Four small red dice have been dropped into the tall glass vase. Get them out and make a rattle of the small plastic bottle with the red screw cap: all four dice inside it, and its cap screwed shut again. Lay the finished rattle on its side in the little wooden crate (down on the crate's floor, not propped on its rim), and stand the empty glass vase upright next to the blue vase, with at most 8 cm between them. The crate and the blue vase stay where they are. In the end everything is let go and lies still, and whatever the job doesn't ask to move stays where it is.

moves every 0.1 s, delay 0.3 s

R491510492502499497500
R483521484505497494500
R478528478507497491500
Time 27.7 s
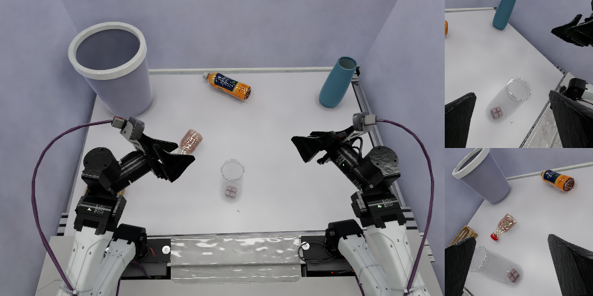C560 R555663355445500583573549548086 L477660341575502566559453434086

R482527481509499490500
R488521486511503490500
R491522491510506490500
R492521491511506491500
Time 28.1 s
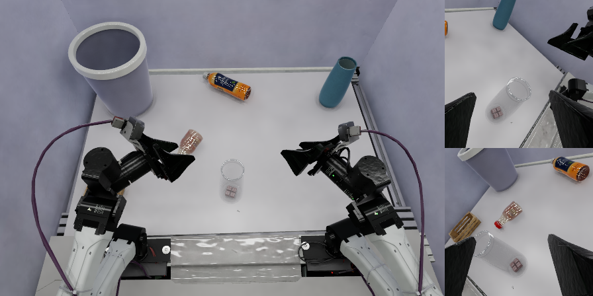C560 R546672347435501576569544558086 L477660341575502566559453434086

R493515492513507492500
R492514493514507493500
R490513492514507493500
R487516490514506493500
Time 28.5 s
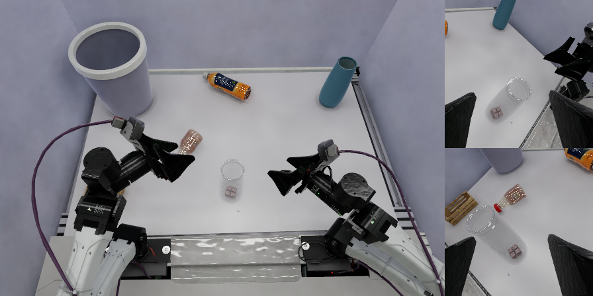C560 R539683339431505572570532564086 L477660341575502566559453434086

R485518488515506493500
R482521488514506493500
R482520489514506494500
R484511496512506498500
